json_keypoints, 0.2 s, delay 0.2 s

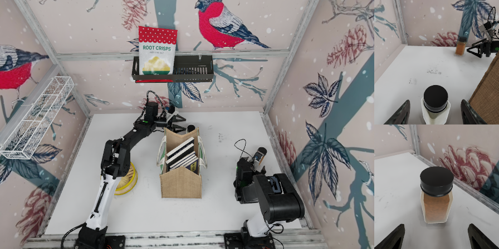R 327 -398 63, 72 -61 -33, -64 -77 2, 79. L 533 -46 136, -2 -99 -17, -100 1 3, 63. Camera -121 -58 912, 64 -1 -77, -2 -100 -1
{"right": {"points": [240.8, -324.2, 102.6, 358.8, -359.6, 62.1, 295.5, -435.4, 64.3]}, "left": {"points": [535.3, 72.3, 156.1, 491.9, -45.5, 137.2, 574.7, -46.4, 134.6]}}

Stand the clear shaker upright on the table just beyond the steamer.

{"right": {"points": [236.7, -324.5, 102.7, 355.4, -358.7, 62.8, 292.8, -434.9, 64.0]}, "left": {"points": [541.7, 54.9, 135.6, 495.4, -62.4, 119.6, 579.3, -65.2, 117.5]}}
